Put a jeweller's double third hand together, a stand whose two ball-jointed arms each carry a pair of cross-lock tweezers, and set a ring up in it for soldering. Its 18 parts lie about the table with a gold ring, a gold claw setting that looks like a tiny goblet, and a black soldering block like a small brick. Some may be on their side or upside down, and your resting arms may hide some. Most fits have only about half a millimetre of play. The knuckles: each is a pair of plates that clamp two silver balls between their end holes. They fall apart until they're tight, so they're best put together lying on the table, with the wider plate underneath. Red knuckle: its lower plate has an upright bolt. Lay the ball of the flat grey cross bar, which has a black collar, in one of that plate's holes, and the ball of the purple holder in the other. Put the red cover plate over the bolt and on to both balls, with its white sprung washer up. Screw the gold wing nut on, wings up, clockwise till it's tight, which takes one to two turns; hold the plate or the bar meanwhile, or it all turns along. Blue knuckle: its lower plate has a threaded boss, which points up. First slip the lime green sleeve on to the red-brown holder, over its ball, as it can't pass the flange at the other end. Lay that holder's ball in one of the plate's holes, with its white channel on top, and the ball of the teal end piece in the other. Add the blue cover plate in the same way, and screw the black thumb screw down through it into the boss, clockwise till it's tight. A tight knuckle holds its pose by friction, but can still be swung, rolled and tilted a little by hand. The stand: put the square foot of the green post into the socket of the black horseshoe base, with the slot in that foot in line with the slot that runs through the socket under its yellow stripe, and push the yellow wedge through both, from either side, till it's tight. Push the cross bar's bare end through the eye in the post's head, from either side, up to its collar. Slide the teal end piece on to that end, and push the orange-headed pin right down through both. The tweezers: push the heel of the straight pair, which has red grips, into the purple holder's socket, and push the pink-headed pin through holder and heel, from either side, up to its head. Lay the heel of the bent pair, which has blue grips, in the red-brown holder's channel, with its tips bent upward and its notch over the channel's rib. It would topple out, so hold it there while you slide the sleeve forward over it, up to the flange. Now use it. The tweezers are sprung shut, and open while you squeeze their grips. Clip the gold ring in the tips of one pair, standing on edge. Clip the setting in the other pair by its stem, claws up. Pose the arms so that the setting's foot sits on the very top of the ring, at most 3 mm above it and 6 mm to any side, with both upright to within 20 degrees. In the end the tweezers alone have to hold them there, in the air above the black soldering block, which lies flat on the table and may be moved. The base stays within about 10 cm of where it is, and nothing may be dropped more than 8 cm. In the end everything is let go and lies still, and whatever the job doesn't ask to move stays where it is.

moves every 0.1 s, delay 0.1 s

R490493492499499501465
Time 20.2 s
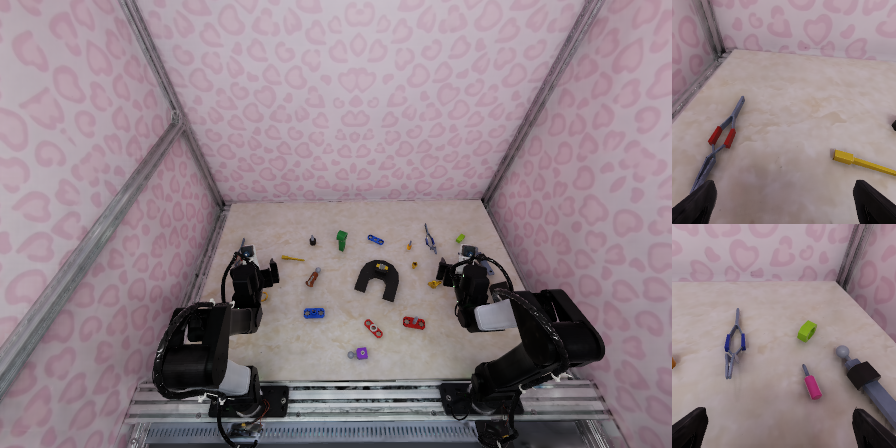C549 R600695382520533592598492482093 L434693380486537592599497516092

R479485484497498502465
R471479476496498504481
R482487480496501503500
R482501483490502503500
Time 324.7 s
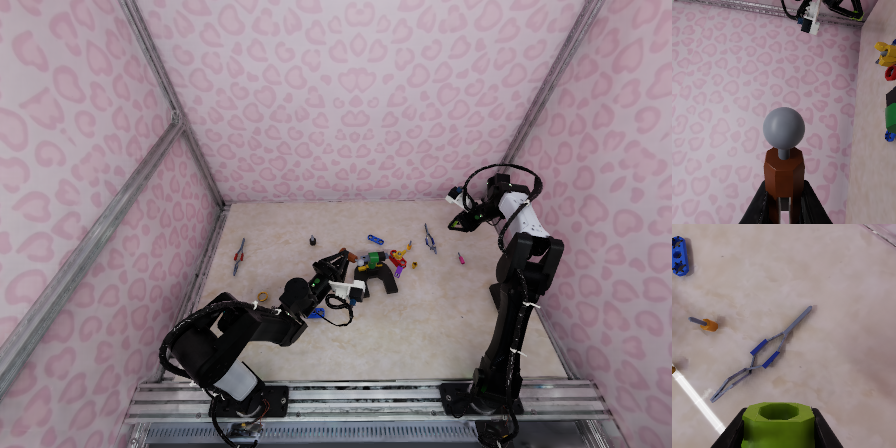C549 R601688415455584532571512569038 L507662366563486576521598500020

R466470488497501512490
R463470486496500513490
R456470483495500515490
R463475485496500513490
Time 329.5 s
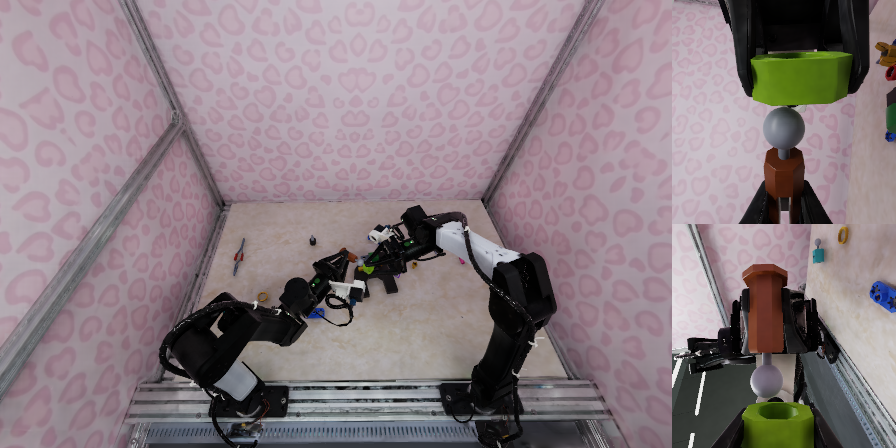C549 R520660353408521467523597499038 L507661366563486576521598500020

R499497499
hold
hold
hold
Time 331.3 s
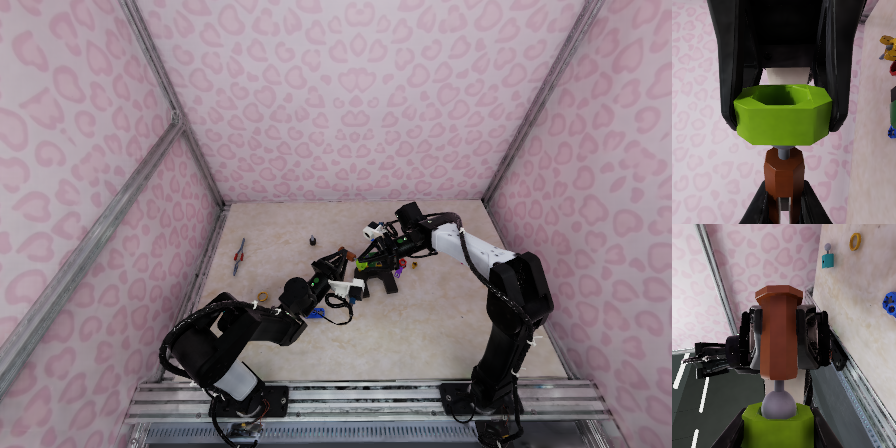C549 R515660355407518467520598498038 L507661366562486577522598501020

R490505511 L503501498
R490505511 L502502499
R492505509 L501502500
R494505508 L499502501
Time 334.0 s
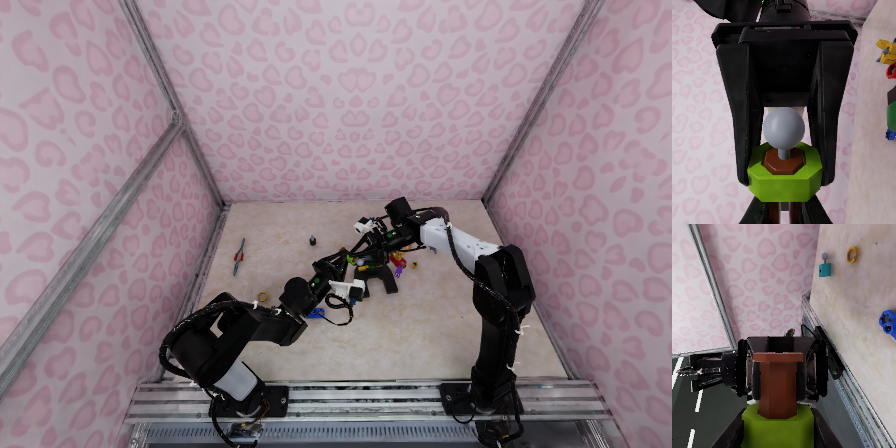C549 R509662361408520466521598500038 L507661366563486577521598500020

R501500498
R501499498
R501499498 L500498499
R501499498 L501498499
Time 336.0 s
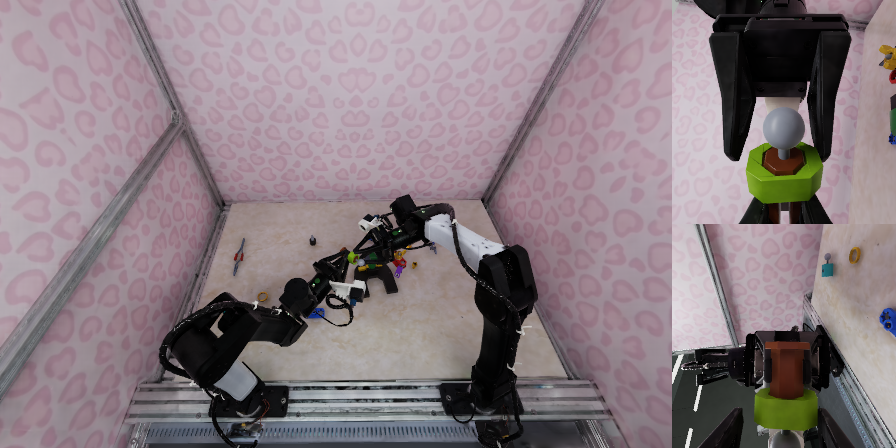C549 R513658361408520467520598502048 L508660365564484576522598501020

R509507503497499500500 L499504501
R508506504497499500500 L499504501
R508505505 L499504501
R508505506 L500503501
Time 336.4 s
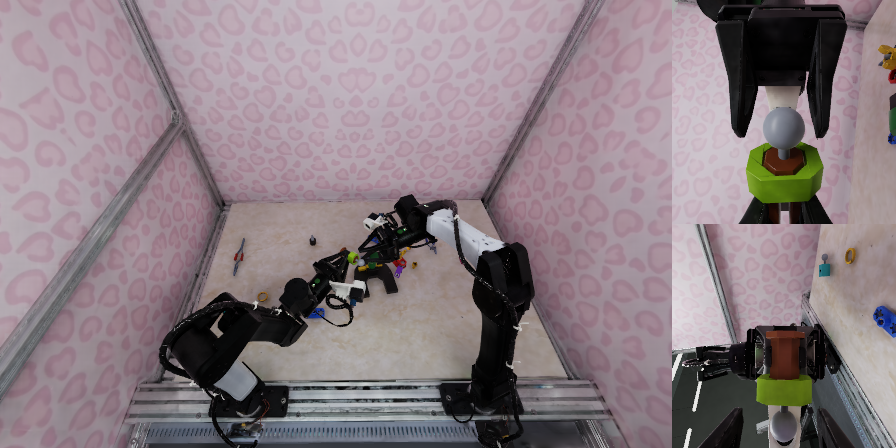C549 R516658362408520467521598502048 L508661365564485576522598501020

R508505505
R506505504
R503506503
R501506502
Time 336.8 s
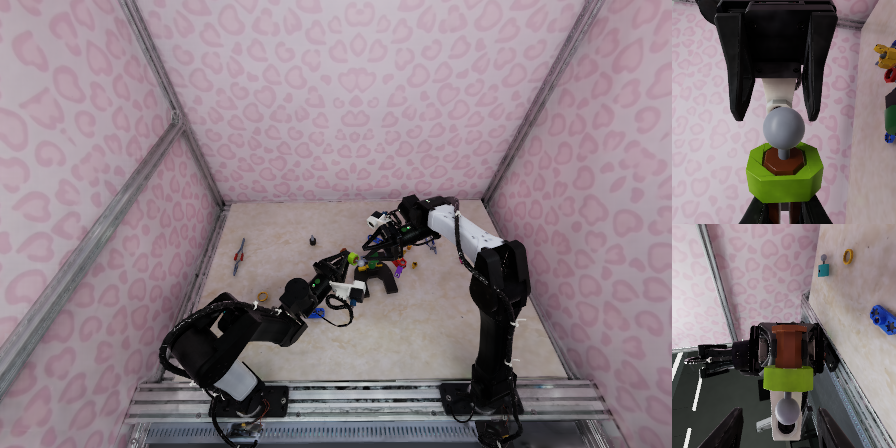C549 R519658363408520467521598502048 L508661365564486576521598500020

R499507503
R499507504
R499507505
R499506504
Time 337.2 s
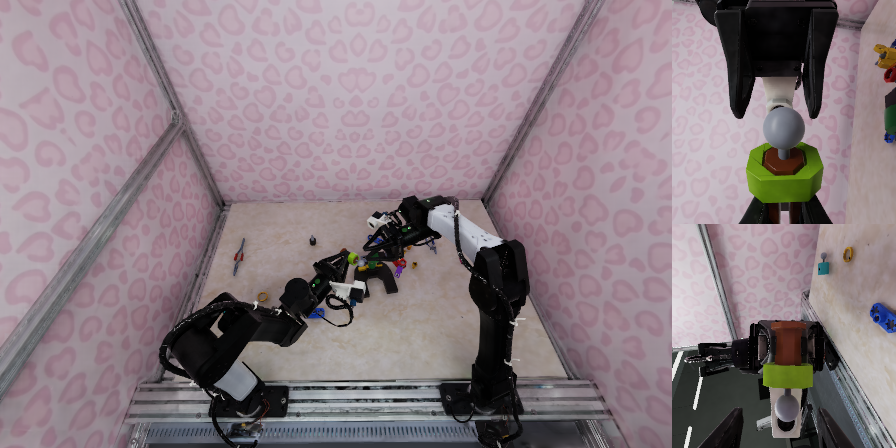C549 R519658363408520466521598502048 L508662365564486576521598500020

R499502502
hold
R500497500
R500497500
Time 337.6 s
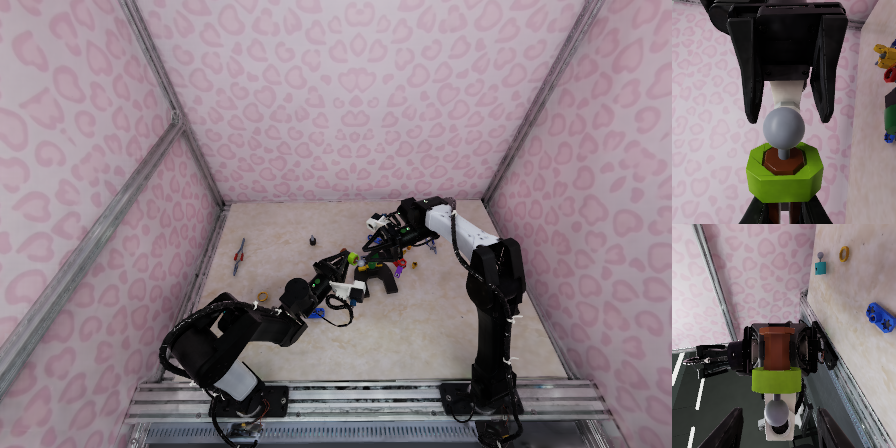C549 R519660364408520465521598500048 L508662365564486576521598500020

R500497500
R500498500
hold
hold
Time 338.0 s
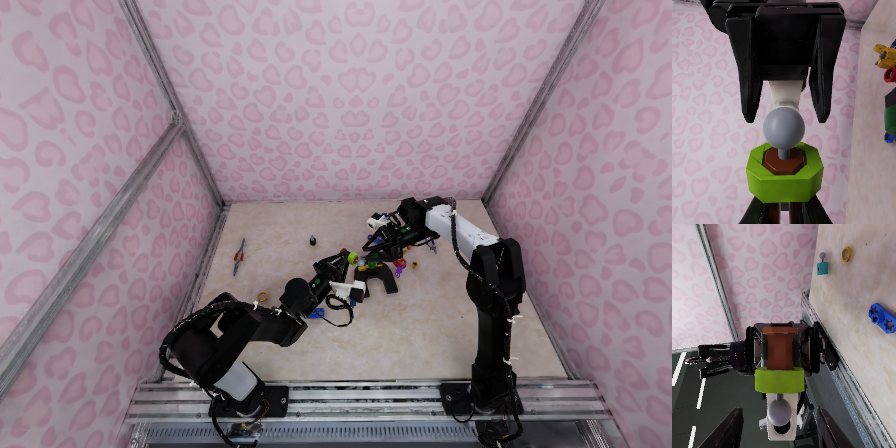C549 R519660364408519466520598500048 L508662365564486576521598500020

hold
R504504504508499498500 L498490500498500500490
R509507508516499497500 L496481500496499500490
R514514506521498492500 L494491503489499500490
R517522502523497487500 L494504507483498499490
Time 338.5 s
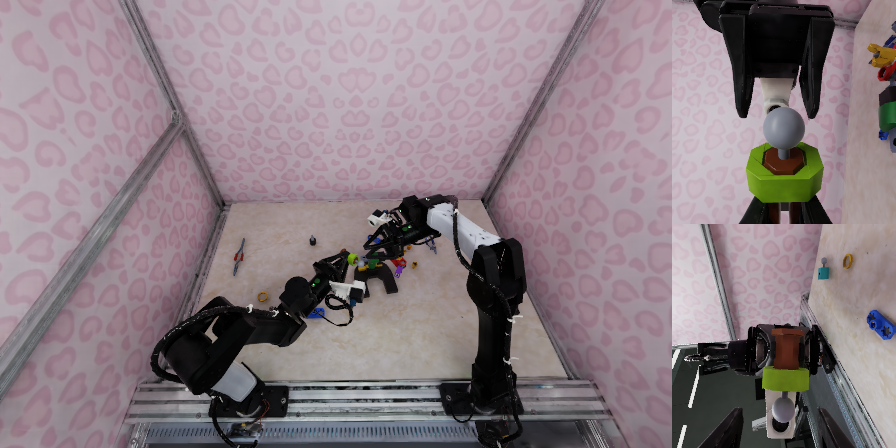C549 R520659365408521467520598507048 L508660365564489576520598498020

R519525496523496482500 L494528511475497501490
R521524492524496479500 L494542513470497502490
R525522491524497477500 L492539511470495501490
R528521493524498476500 L490533510471494499490
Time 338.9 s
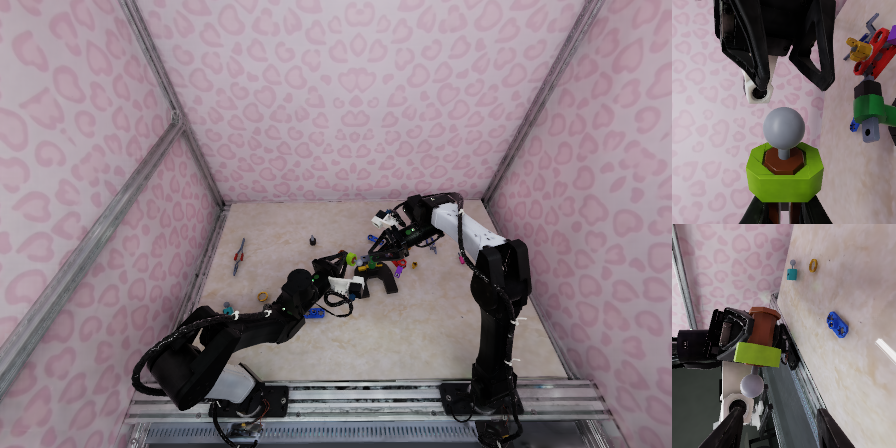C549 R525665365413539470532591525048 L506667367562507578517596478020

R529523495523499475500 L489530506472493499490
R530525497522500474500 L486529504472492498490
R532525499521501473500 L485528501473491498490
R534523502521502473500 L484527500473490499490
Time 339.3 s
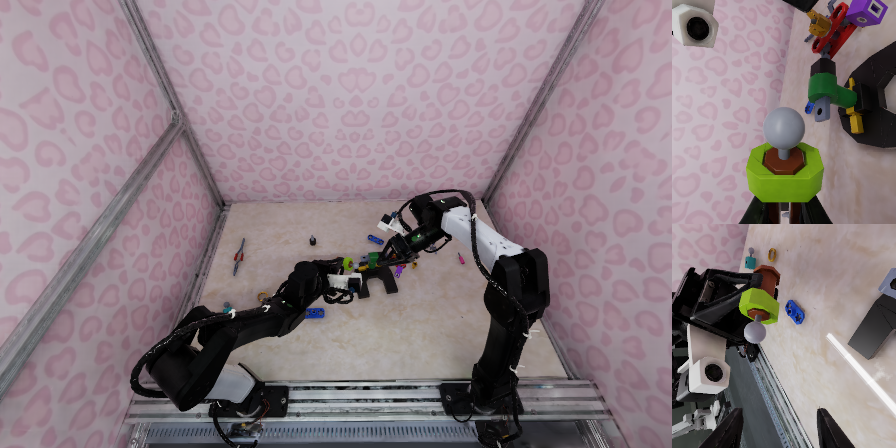C549 R532670362424561477549577541048 L504678369557530576516587453020

R536521504521504473500 L483526497474489499490
R538520505521505473500 L482524496474488499490
R539518507521507473500 L480524493474487499490
R540517509521509474500 L479523491474487500490
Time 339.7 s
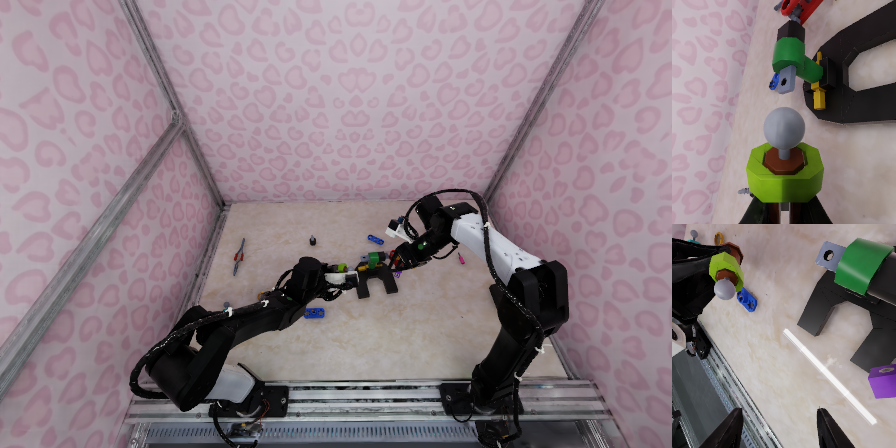C549 R541675360440579490565556550048 L500687368550550571520573434020

R541515510521510474500 L478522488474486500490
R541513511521511475500 L477522486474485501490
R541510513521513475500 L476520483474485501490
R541509514522514476500 L475519481474484502490
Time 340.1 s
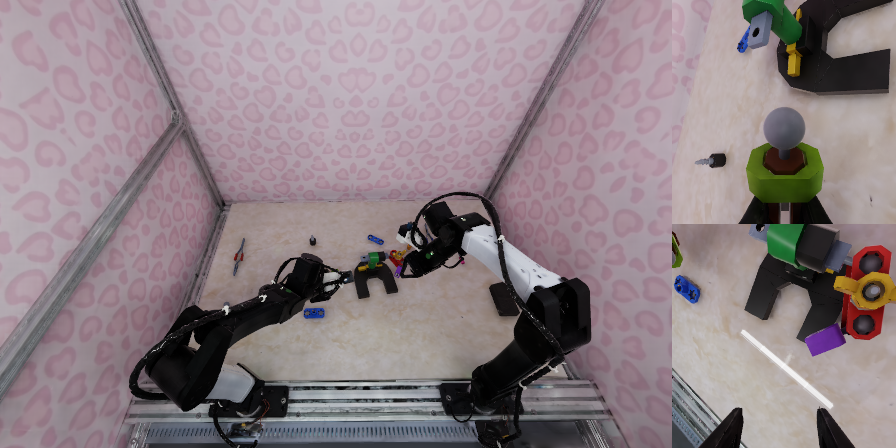C549 R552679360459591507578532553048 L494694366540567562527556422020

R542511516522515477500 L474518479474483502490
R542513518523516478500 L474518477474483503490
R531508518518513483500 L473517474474483504490
R519502517514510489500 L472516471474483505490
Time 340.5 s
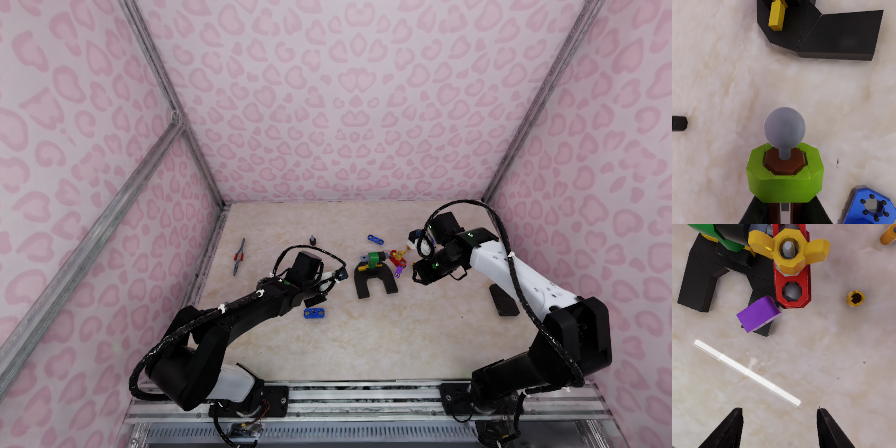C549 R563684360479595523587508548048 L487698361530581550537538415021

R510496516511507494500 L472514469475482505490
R507496511509506496500 L471512467475481506490
R506497507507505497500 L471509466475481507490
R505497506506505497500 L470507464475481507490
